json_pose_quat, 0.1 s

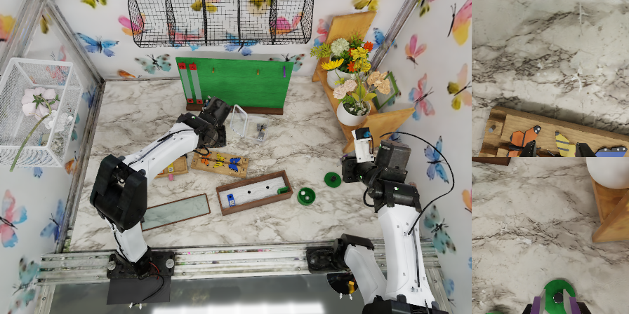R 259 -325 175, 70 6 -71, 8 -100 0, 31. L 382 84 111, 44 -5 -90, 1 -100 6, 29. Camera -91 16 901, 45 -1 -89, -3 -100 0
{"right": {"position": [0.259, -0.325, 0.175], "rotation": [0.017, -0.924, -0.039, -0.380], "gripper": 0.031}, "left": {"position": [0.382, 0.084, 0.111], "rotation": [0.028, 0.974, 0.010, 0.223], "gripper": 0.029}}

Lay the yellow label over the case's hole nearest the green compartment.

{"right": {"rotation": [0.017, -0.924, -0.039, -0.381], "gripper": 0.029}, "left": {"position": [0.358, 0.127, 0.106], "rotation": [0.023, 0.987, 0.036, 0.156]}}
